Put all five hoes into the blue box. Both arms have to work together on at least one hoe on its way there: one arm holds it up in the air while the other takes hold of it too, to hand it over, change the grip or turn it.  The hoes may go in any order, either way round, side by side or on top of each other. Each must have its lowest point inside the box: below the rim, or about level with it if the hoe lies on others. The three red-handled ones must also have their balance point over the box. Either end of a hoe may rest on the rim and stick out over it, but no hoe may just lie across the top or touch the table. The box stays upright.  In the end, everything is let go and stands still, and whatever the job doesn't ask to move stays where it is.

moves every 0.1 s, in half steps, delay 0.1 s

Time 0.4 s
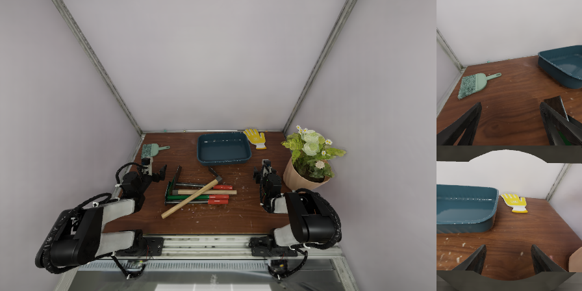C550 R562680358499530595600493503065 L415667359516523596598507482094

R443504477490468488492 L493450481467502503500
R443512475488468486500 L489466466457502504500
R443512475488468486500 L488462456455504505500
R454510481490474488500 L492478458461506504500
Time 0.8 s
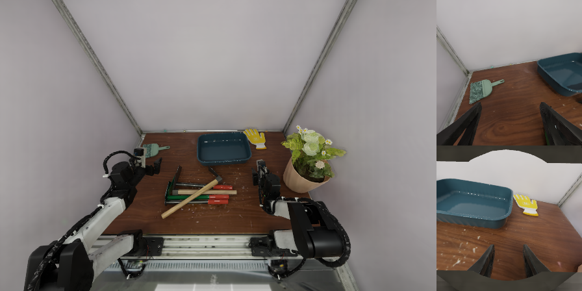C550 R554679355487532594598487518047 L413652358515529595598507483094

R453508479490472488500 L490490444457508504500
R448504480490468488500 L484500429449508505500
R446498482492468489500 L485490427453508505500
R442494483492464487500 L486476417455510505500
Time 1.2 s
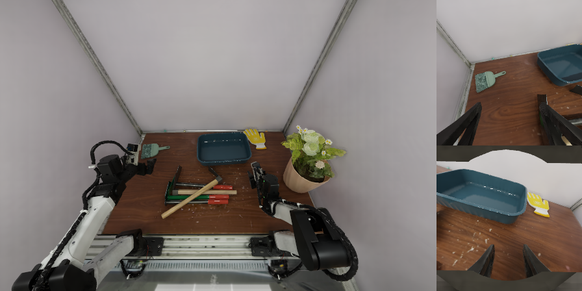C550 R548680352477539589593483531047 L409646353513545588598507482094

R438492483492460485500 L487484407451512505500
R444492486492464487500 L489494413453512503500
R444492484492462487500 L489494409451512503500
R442494479490462486500 L490498405447514500500
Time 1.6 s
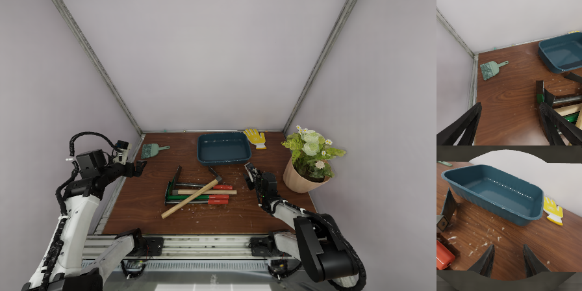C550 R541680350465544583585478547047 L404639343512560579598507480094

R446494480492466489500 L493498414452512499500
R444492480492464487500 L495490408454512499500
R445492478492462487500 L496488402451514501500
R450492480492464489500 L497486409456512499500
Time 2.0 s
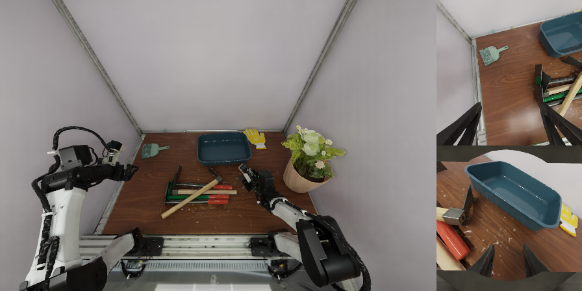C550 R534680347456550574575475562047 L399635333511575565597506477094

R445490478492460487500 L506496432466512497500
R437494473488456484500 L516508450477510494500
R428494469487450482500 L515512466484508496500
R428500465485448482500 L511504477490504497500
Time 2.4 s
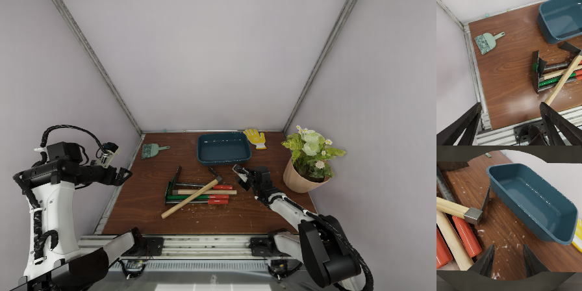C550 R526679345447556563560472575047 L398634325512584554596503473094

R433506462483448479500 L508500485494504497500
R433508458481448479500 L506498487494502497500
R434506456481446479500 L505496491
R434504454481446479500 L505496497
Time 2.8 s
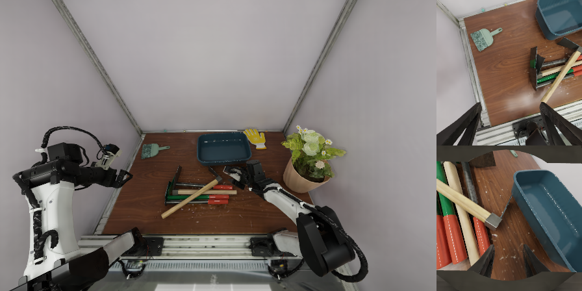C550 R515678342439565546537472589047 L399634323514585551596501472094

R436506452481448479500
R437506450481448479500
R439506448479448479500
R439504448479448479500
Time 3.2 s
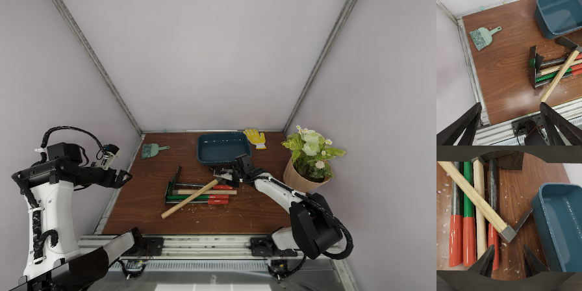C550 R505678339438574526510474596047 L399634322514586550596501472094

R439502446479448479500
R440502443479448479500
R440504441477448478500
R442504439477450478500
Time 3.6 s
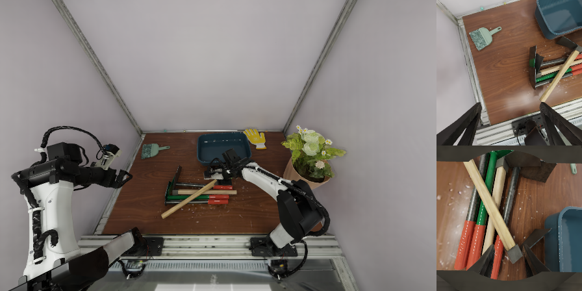C550 R494678335442581507483480596047 L399634322514586550596501472094

R446504439477452478500
R454502443477456480500
R466502446479464481500
R477502450480470483500
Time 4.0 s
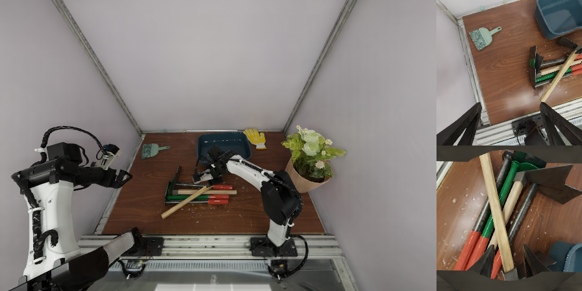C550 R482678332449586491460486591047 L399634322514586550596501472094

R485500451480476485500
R490500458482480485500
R493500463484484487500
R495502465486486488500
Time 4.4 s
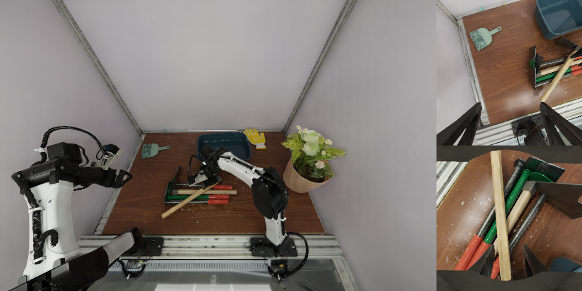C550 R478677329455588482449492586047 L399634322514585550596500472094

R495502465486488488500
R493502469486488488500
R494502471488488488500
R502502474487492490500
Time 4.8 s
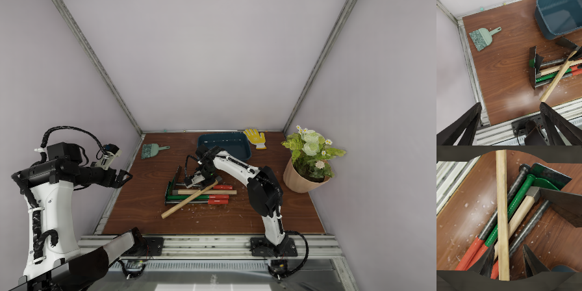C550 R475677327459588478444495583047 L399634323514585550596501472094

R510502475489494490500
R511502477489496492500
R509500479491498493500
R509500481491498493500
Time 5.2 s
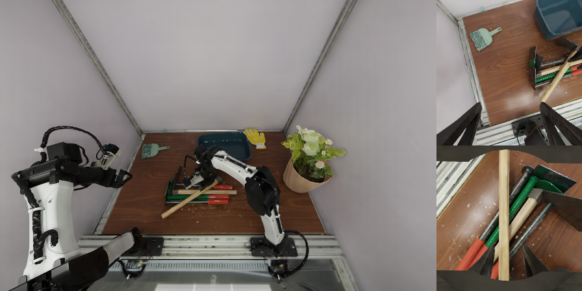C550 R474677326460589476442496582047 L399634323514585550596501472094

R509500481491498493500
R507502483491498495500
R506504487493498495500
R503502490
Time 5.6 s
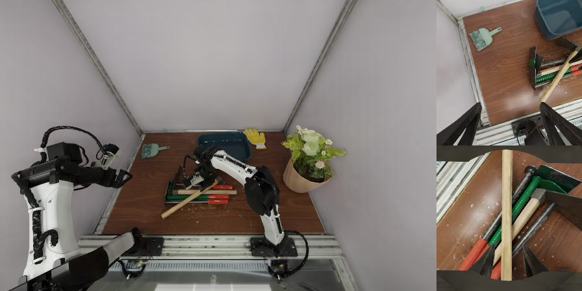C550 R475677325462589474442500581047 L399634323514585550596501472094

R501500496
R498496498
hold
hold
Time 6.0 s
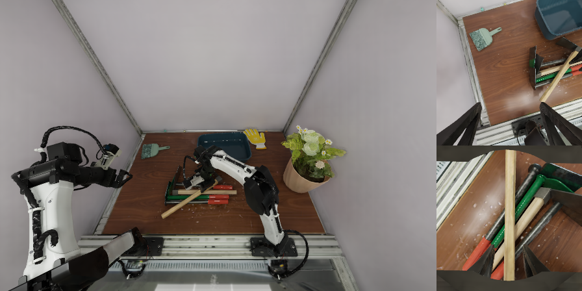C550 R476678324464589472441502581047 L399634323514585550596501472094

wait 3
R490518497
R481536491499502504500
R477558489
R478576487
R481574493
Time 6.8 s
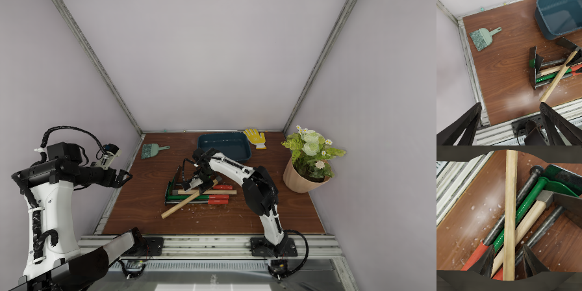C550 R474682322463588471440501580047 L399634323514585550596501472094

R482568499
R486554502502506502500
R488542502
R492528501
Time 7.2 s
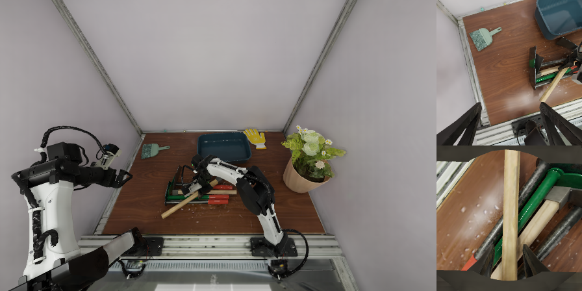C550 R471691321463588471440501580047 L399634323514585550596501472094

R496520501
R502516500
R504516499
R507516497
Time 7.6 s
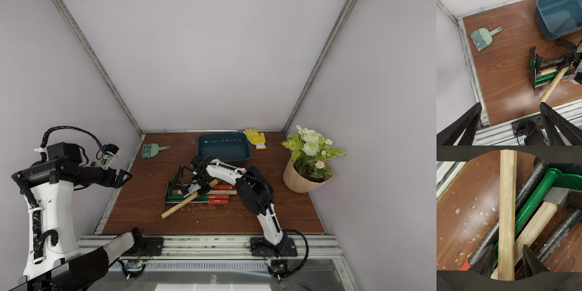C550 R470692321462588472441499581047 L399634323514585550596501472094

R507516497
R504514499
R506512499
R508514499501502496460
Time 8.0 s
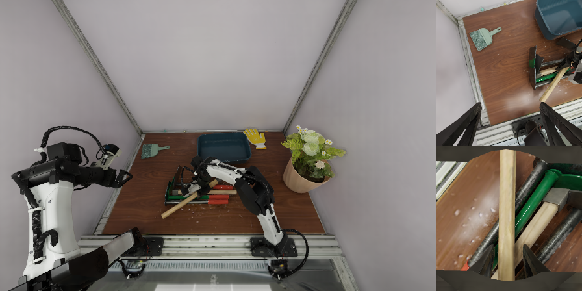C550 R469692321460587472441500581047 L399634323514585550596501472094

R510514501501502494460
R510510501501500494473
R510508501501500494476
R510510501501500494476
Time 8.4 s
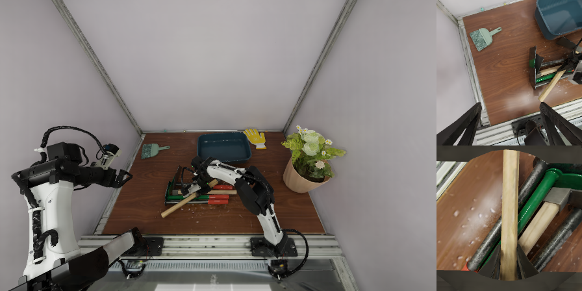C550 R469693321460587472442500581024 L399634323514585550596501472094

R508510501501500494476
R509496493
R508484485
R509438477
R511392469
R510346471
R498352488505500507490
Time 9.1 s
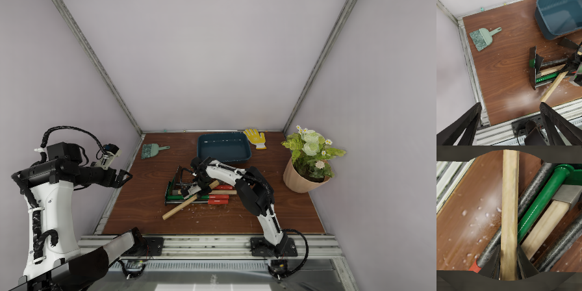C550 R472691317467589469442507581024 L399634323514585550596501472094

R488322500510500516490
R492358499510500516490
R492390497508500515490
R495422495506500513490
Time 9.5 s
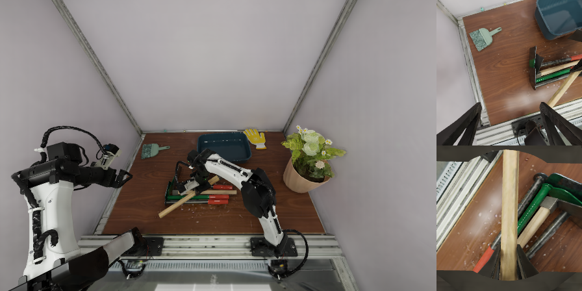C550 R472677317468590470442507582024 L399634323514585550596501472094

R493434495506498513490
R488434500508498517490
R484432502509498520490
R481436503509498520490
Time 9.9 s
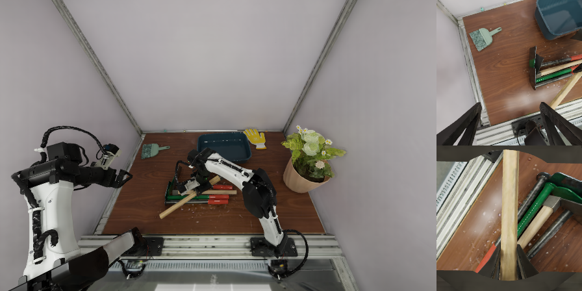C550 R473675317469590469443509582024 L399634323514585550596501472094

R484446502508498517490
R488468500502498510490
R494492497
R496508497
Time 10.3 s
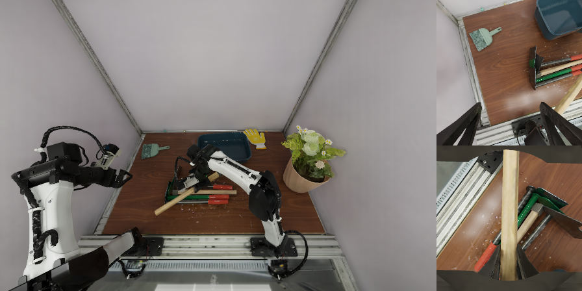C550 R471666317462589473442500582024 L399634323514585550596501472094

R511508524498506502490
R520502554499512504490
R531498577501518506490
R538494597505522509490
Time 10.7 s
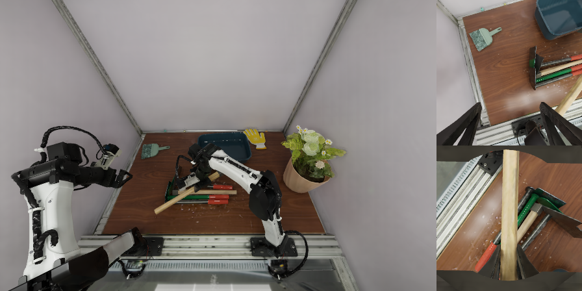C550 R472666320460588473444500583024 L399634323514585550596501472094

R537494594505520509490
R531496590503518509490
R527496589502516510490
R527502589501518510490
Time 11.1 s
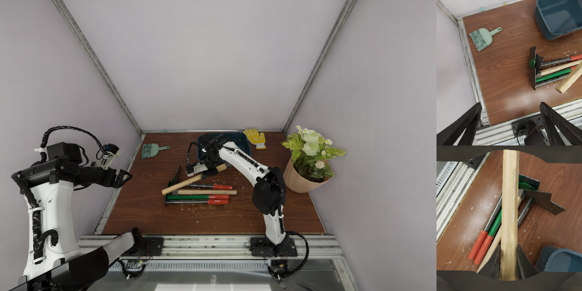C550 R479662334453586481455495589024 L399634323514585550596501472094

R533508588499518508490
R535508588499520508490
R533506590501518508490
R533504590501518508490
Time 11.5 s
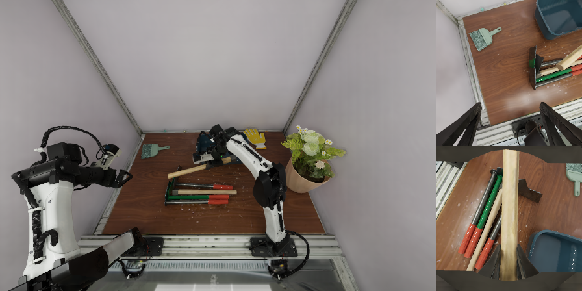C550 R485660347446584488466492594024 L399634323514585550596501472094

R533504592501518508490
R533506590499520508490
R535508590499520510490
R533510588499520510490
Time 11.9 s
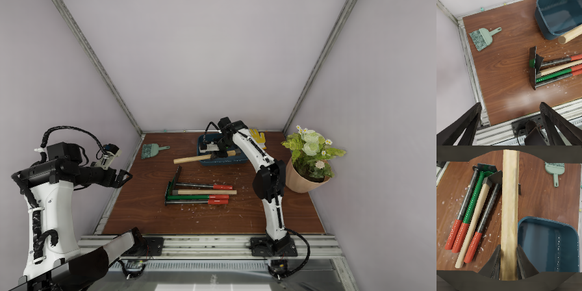C550 R491657361441581496476487596024 L399634323514585550596501472094

R530512581497518510490
R523514564495516507490
R517526551495512505490
R514536539495510505490
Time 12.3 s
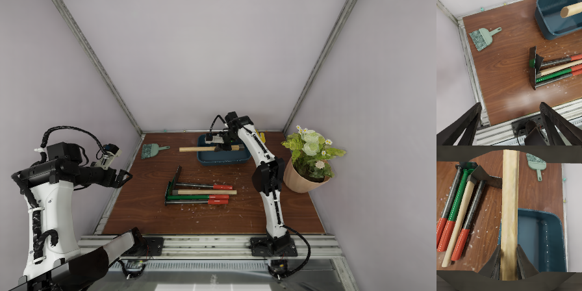C550 R496656372438578503486485598024 L399634323514585550596501472094

R513540538495508503490
R509542538497508504490
R510544540497508504490
R508540540499508504490
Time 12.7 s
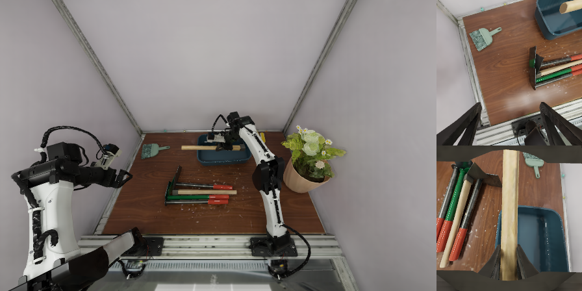C550 R497657375437578503489487598024 L399634323514585550596501472094

R509540536497508504490
R507542533497506504490
R507546533495506503490
R508546529496506501490
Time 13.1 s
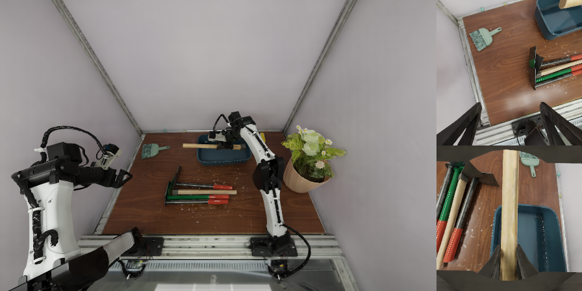C550 R498658377436577505491486599024 L399634323514585550596501472094

R506540527498506502490
R505532523
R503530521
R503526519
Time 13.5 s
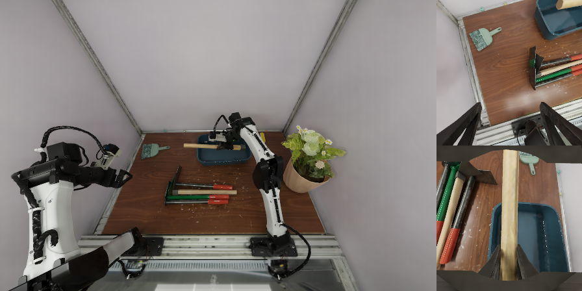C550 R499660379436577505492487599024 L399634323514585550596501472094

R503524519
R504524515
R502522510
R501518504
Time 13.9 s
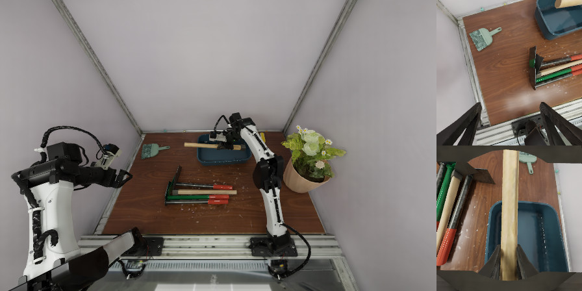C550 R499662381436576507494486599024 L399634323514585550596501472094

R498508502
hold
R498496498
R498496498
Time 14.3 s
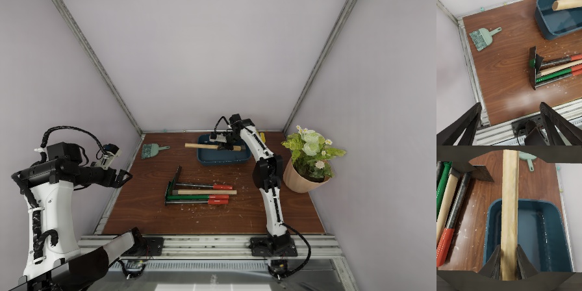C550 R499664381436576506494487599024 L399634323514585550596501472094

R498496498
R500496498
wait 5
R496516499
R492536499500498502490
R492564501
R493572503
R492566511509500505490
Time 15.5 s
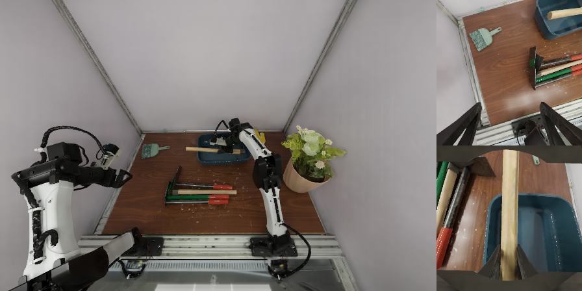C550 R499674380436577502494492599024 L399634323514585550596501472094

R492552515515500506490
R489536519517500509490
R491520521517500509490
R491512521517500507490
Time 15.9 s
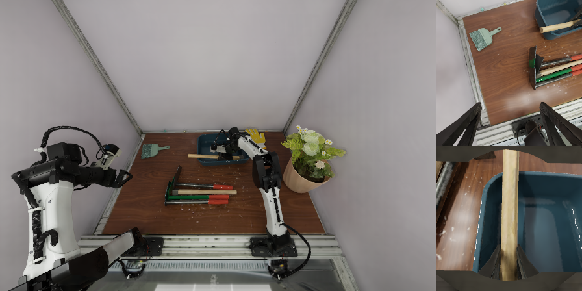C550 R499687379436577502494492599024 L399634323514585550596501472094

R496514512510500503490
R499516504
R502514498
R505514495
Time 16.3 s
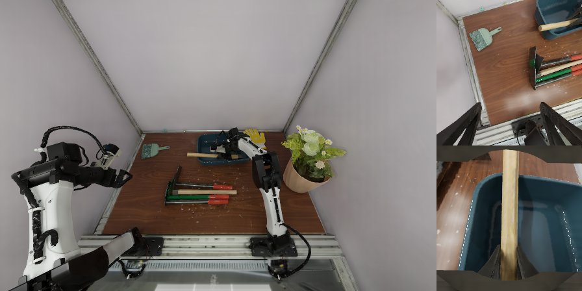C550 R498688382433574507494485599024 L399634323514585550596501472094

R505514493
R505514493
R505514493
R507514491
